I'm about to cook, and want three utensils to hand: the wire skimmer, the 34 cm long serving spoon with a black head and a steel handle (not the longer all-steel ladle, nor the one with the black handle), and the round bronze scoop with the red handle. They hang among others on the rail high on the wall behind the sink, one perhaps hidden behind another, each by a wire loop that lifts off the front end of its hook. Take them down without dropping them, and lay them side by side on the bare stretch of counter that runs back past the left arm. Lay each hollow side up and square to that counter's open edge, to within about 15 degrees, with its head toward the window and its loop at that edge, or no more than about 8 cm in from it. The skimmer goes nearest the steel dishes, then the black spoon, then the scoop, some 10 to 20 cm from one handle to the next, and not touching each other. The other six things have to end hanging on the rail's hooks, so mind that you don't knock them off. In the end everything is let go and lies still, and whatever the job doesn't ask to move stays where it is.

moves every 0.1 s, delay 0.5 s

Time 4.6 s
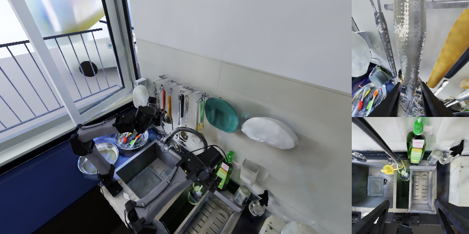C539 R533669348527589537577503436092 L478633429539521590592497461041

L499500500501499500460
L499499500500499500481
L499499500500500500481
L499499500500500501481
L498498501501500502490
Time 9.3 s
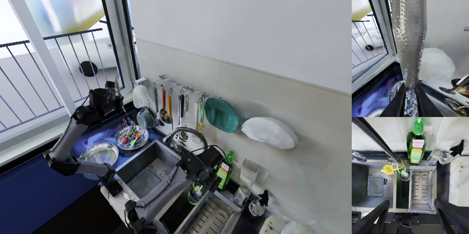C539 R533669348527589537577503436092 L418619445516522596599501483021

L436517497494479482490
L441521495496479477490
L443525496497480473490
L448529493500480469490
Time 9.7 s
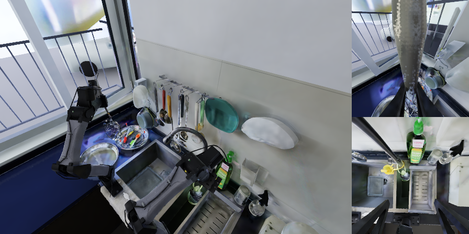C539 R533669348527589537577503436092 L389621448485529595599497517021

L451529490503480468490
L458530488505480467490
L461531486507479466490
L464535486508479465490
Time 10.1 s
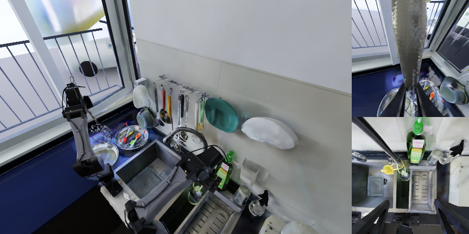C539 R533669348527589537577503436092 L362626443458537583586485549021

L465538485510478464490
L469539484511478464490
L471541484512477463490
L475546485512477462490
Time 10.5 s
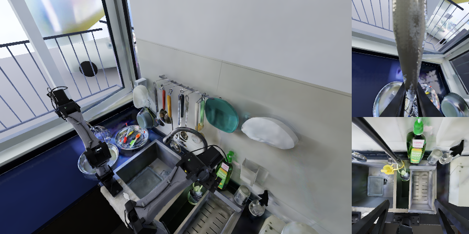C539 R533669348527589537577503436092 L341635437447549569560464572021

L478548485513476461490
L482549484514476462490
L485550484515475461490
L488552484515474461490
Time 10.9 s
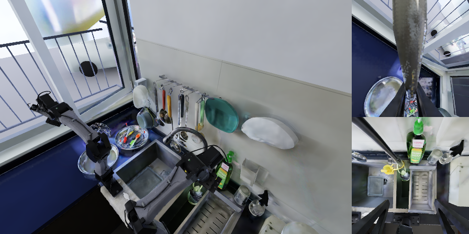C539 R533669348527589537577503436092 L326644428443559557525446580021

L490552485516474461490
R498490507507498496460 L494553485516473461490
R496479514513496493460 L497552484516472461490
R489460521523494487466 L500551484517471461490
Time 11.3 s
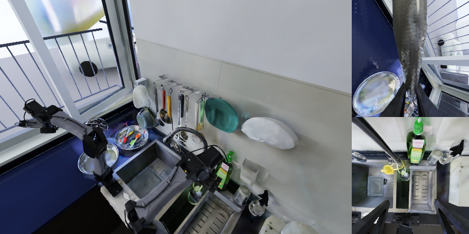C539 R533669348527589537577503436092 L315654419445569548485435575021

R483445525531492482486 L503550483517470461490
R476432529536492477492 L506549483518470461490
R475424531540492474500 L508549484518470461490
R475420535542495472500 L511548484519469461490
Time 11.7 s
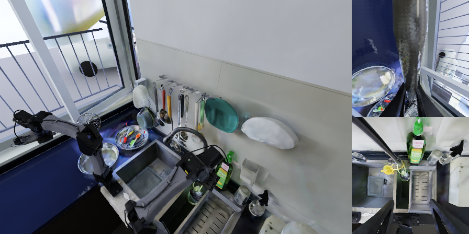C539 R533668348528588538577503437063 L308667409452577541447437557021

R476417535543498472500 L514547485519468462490
R470417540545501473500 L517545486519468462490
R468416540547505474500 L518543487519468462490
R462427545545506479500 L519544488520468462490
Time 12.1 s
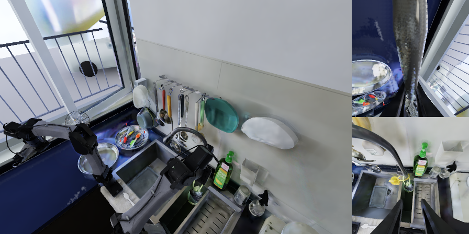C539 R527655353539569561582504442039 L303678399460584536418449527021

R461434545543508484500 L521545488520467461490
R459447546539510490500 L523550490520468460490
R458458549534510493500 L524553492520469458490
R456474555527510495500 L527561496519473457490
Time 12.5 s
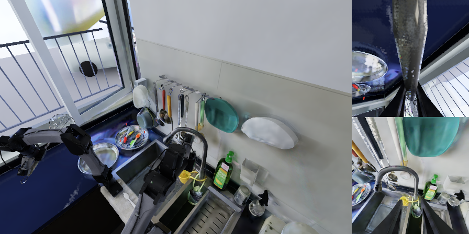C539 R512637366541531586590502456039 L302689389469589534405470492021

R455483556523509496500 L528566499519476456490
R457488555519510496500 L532565505519482458490
R461488551516511497500 L533562510518486461490
R469481549514513498500 L533549515517491468490
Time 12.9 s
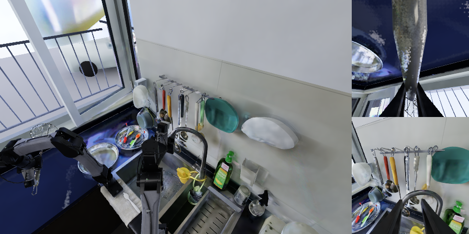C539 R492625385536494593593502464039 L302702379480591535409496458021

R474475546512514499500 L530538519515494475490
R483474535510512501500 L526527520514496482490
R487479526507509501500 L522521520513497486490
R494485512505505501500 L521514520512497487490
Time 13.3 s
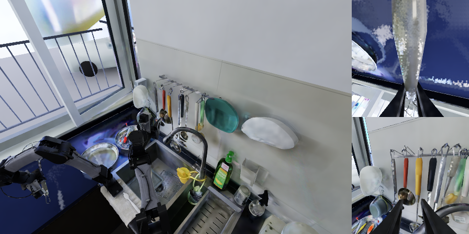C539 R473630410538481590592498461039 L303723371499592540425526439020

R497488503504503501500 L521508519512497487490
R498493499 L522504519512497487490
R497493500 L523504519512497486490
R497494500 L524504519512497486490
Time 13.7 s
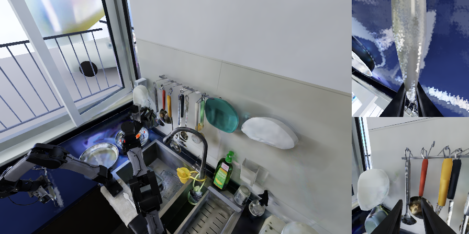C539 R463629427547474584587499451039 L306735371510589544432538437020

R496495501 L524503519512497486490
R496497501 L523502518511498486490
R497500502 L521499513508499488490
R498501502 L519498510505499489490
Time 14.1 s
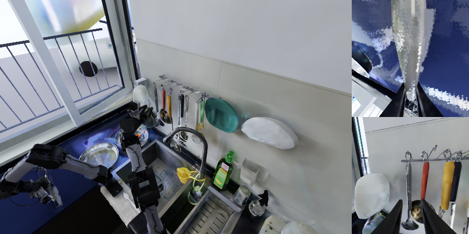C539 R462627429550472582586501448039 L306737371509589544432538437020

L516498506503500491490
L514498504501500493490
L511498501500501495490
L508499500499501496490
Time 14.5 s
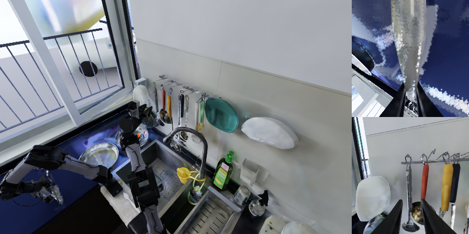C539 R462625429550471581586502448039 L307739374511586550435544439021

L505499498498501498490
L503500497
L502500497
L502500497
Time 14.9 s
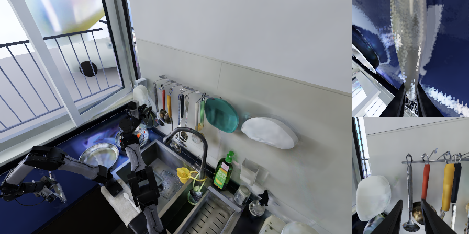C539 R461625429550471582585502448039 L310738376515582555438551440021

L502500497
L502500497
L502500497
L502500498
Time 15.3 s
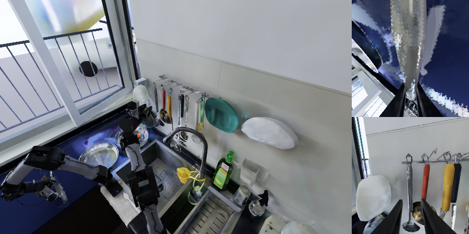C539 R461625429550471581585502448039 L311738377517581556440553440021

L502500498
L501500497
L501500497
L500499498
hold
L499498500
L499498500
L499498500500500500531
L498498500500500500531
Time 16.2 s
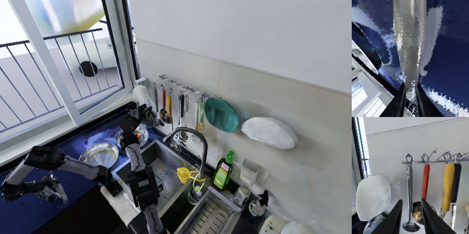C539 R461625429550471581585502448039 L312739376518582555439553440020

L497498501501499501525
L494497503503498502500
L493497504503498503500
L493497504503498503500
L493497504503499503500
L493498503503499503500
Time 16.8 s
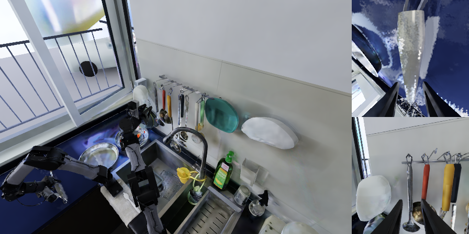C539 R461625429550471581585502448039 L313739375521583551440552440050

L494498502502499502500
L495499501
L495500500
L496500499
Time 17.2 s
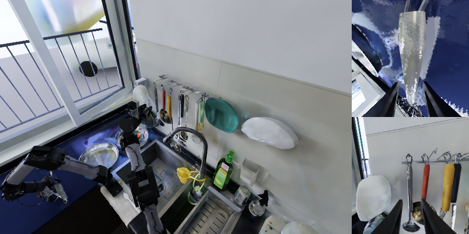C539 R461625429550471581585502448039 L313739375520583552440553440050

L496500499
L498501499
L499502499
L500502499
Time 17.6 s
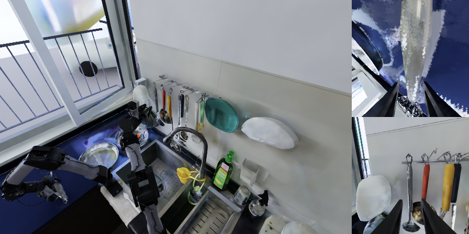C539 R461625429550471581585502448039 L313738376519582554440553440050

L500502500
hold
hold
hold
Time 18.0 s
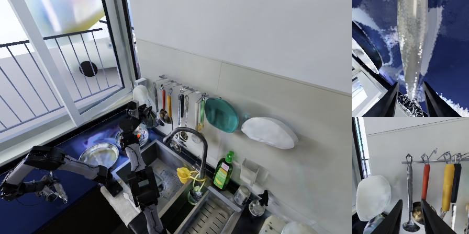C539 R461625429550471581585502448039 L312738376518582554440553440050

L500502499
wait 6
R504500509498502499500 L500492500
R507500519497505498500 L500483500
R511500531496507497500 L502468504498502506500
R514506539494509496500 L506455508497503510500
R520509538493508496500 L510447511496505515500
R522508532493507496500 L513448515496506517500
R521504524494505497500 L515463514497506513500
R519501521495504498500 L512478510498505510500
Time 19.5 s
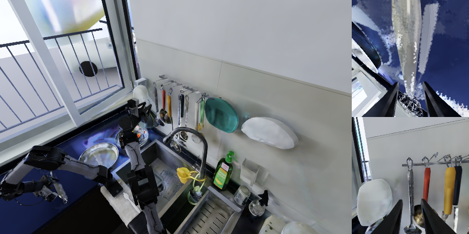C539 R461622431551469580585504448039 L310737375516583553438551440050

R517501519496504498500 L507490506498504506500
R517503519497503498500 L505496504499503504500
R512508516496502498500 L503497503499503504500
R509510513496501498500 L504497502499502504500
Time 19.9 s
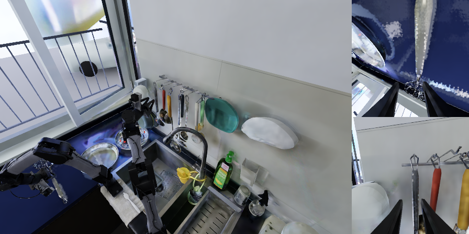C539 R465622441556470577582502442039 L310722378504587549430538440050

R505510510496500498500 L504496502499502504500
R504509508497500498500 L504495502499502504500
R504508508497500498500 L502495502499502503500
R504508508497500498500 L500497501499502502500
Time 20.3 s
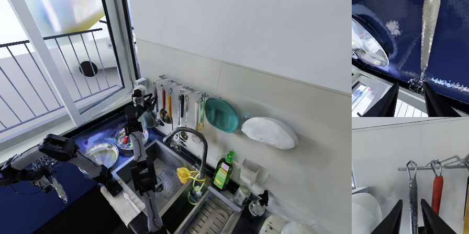C539 R469618445559470575579503439039 L312719379502587549428534440050

R504508508
R502506506
R500502503 L501502499
L501502499
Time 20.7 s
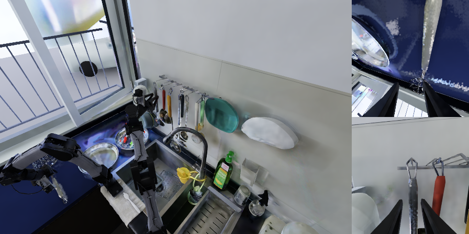C539 R470619446559470575579502439039 L312718380500588548427533440050

R499498499
hold
hold
hold
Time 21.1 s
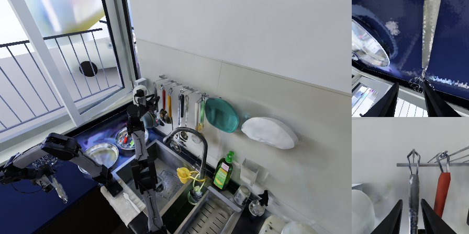C539 R471621448559472576579499438039 L312717380499588548425531441050

R502499497
R504499496
R504499496501500501462
R504499496501500501462
R503499496500500500482
R500500496499500499483
R500500497499500499483
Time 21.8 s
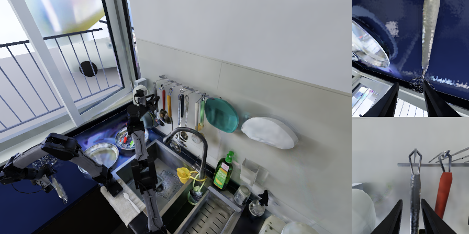C539 R471621448558471576579498439039 L313718380500588548425531441050

R499498496
R499495496
R498492494
R497490493
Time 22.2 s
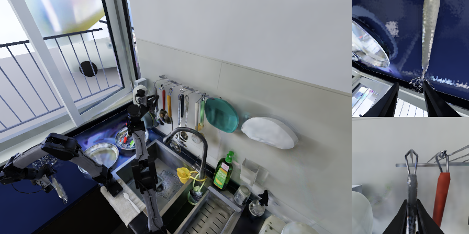C539 R472621448559471575579501438018 L313718380500588548425531441050

R496489491
R496488490
R497488490
R497488490
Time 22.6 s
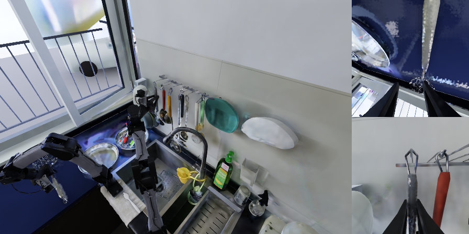C539 R472621448559471575579501439018 L313718380500588548425531441050

R497488490
R497488490
R498488491
R498489492
R498489493503499501490
R498489495503499501490
R499491496503499501490
R500493498503499501490
R503495499503500501490
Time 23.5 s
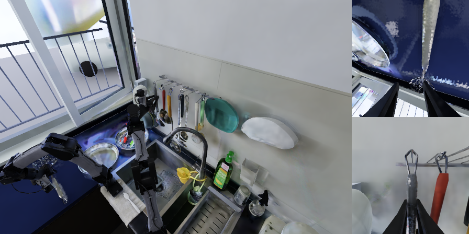C539 R472621447560473575578497437018 L313718380500588548425531441050

R505496499
R505496499
R504497499
R503497499
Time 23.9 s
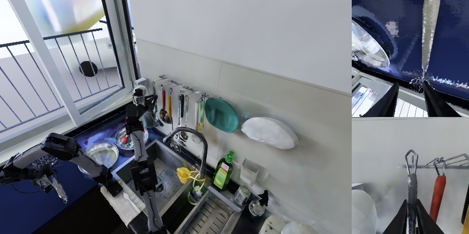C539 R470619446559473576578497438018 L313718380500588548425531441050

R497495493503500501490 L499496504499505503500
R491494488504499502490 L498493508498509506500
R479495477504493501490 L496485516496517512500
R468499469502487501490 L495477521494524518500
R461505459500476500490 L494468526493531524500
R460507454500468500490 L493462528492535528500
R470511453499463501490 L493461529491537530500
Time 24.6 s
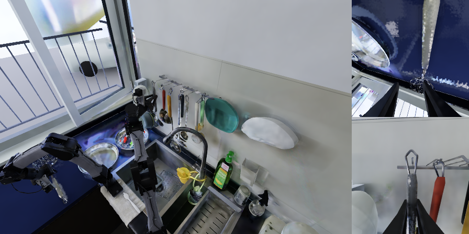C539 R470618445559472576579499438018 L313718380500588547424531442050

R476513457498461501490 L492459529491538531500
R481519463496459500490 L492456529491538533500
R483527468493458499490 L492454529491538534500
R491532471492459498490 L495453530491538534500
